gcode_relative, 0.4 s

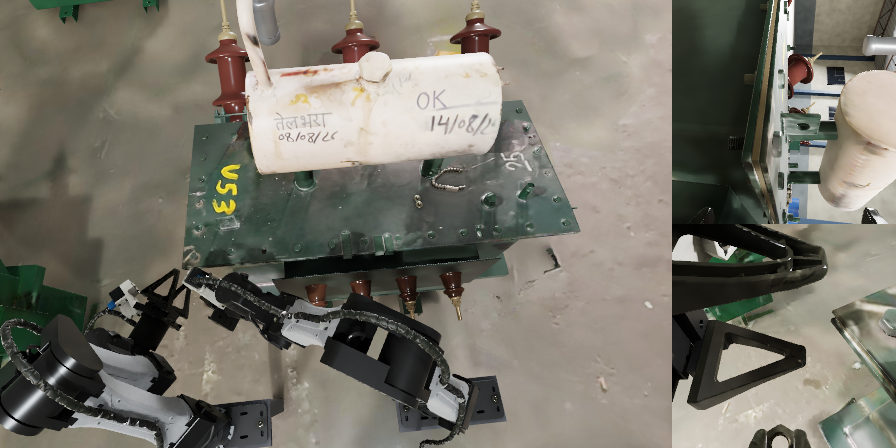R 254 243 5, 34 79 -50, 89 -45 -11, 14. L 287 296 20, 89 -45 -10, 10 -3 99, 70. Camera 58 -22 803, 38 -2 -92, -10 -100 -1

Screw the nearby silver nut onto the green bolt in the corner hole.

T1 G91 G1 X-0.2 Y-0.1 Z-0.1 A-0.2 B0.2 C0.0 S9.1
T2 G91 G1 X-0.1 Y-0.1 Z-0.4 A0.0 B0.0 C0.0 S71.2
